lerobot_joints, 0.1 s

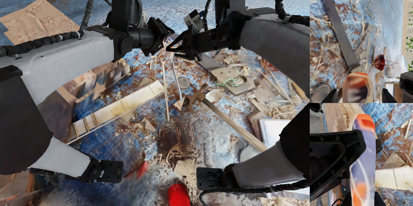R joints 10 104 81 -36 -54 23, 389 -23 200, 15 85 -50, 13 -52 -84, 25. L joints -19 101 72 -5 27 -61, 446 -6 197, 55 -67 -51, 15 -52 84, 54. Camera 51 -4 567, 37 6 -93, 7 -100 -4
{"right_j1.pos": 9.6, "right_j2.pos": 103.8, "right_j3.pos": 80.6, "right_j4.pos": -36.3, "right_j5.pos": -54.3, "right_j6.pos": 23.4, "right_grip.pos": 27, "left_j1.pos": -19.4, "left_j2.pos": 101.1, "left_j3.pos": 72.1, "left_j4.pos": -5.4, "left_j5.pos": 26.8, "left_j6.pos": -60.8, "left_grip.pos": 58}

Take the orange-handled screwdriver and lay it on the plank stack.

{"right_j1.pos": 9.6, "right_j2.pos": 103.8, "right_j3.pos": 80.6, "right_j4.pos": -36.4, "right_j5.pos": -54.3, "right_j6.pos": 23.3, "right_grip.pos": 0, "left_j1.pos": -19.7, "left_j2.pos": 101.8, "left_j3.pos": 72.3, "left_j4.pos": -4.3, "left_j5.pos": 25.5, "left_j6.pos": -61.6, "left_grip.pos": 58}
